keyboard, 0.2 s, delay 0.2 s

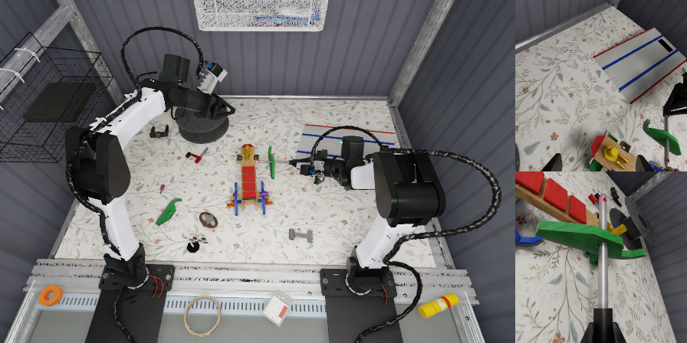R 116 730 530, -86 31 41, 7 -71 70, 13. L -100 597 645, 78 54 31, 52 -30 -80, 54. Camera 818, -1 83 56, 100 1 0

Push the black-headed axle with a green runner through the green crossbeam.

R> d7 f2 w9 i3 e2 l1 x13 L> a4 f25 s5 i1 e6 j5
